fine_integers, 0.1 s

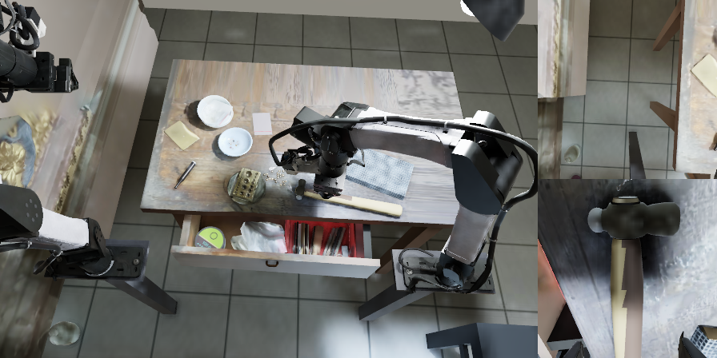R 190 -126 66, -1 -2 -100, 98 -19 -1, 52. L 273 450 304, 43 2 -90, 4 -100 0, 92. Camera -214 8 886, 45 1 -89, 3 -100 1
19047,-12579,6600,24157,19990,-339,5212,27257,45035,30444,-30566,-636,-6885,9180

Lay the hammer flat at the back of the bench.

18955,-12634,4173,23956,20243,-284,5142,27263,45035,30452,-30564,-634,-6892,9180
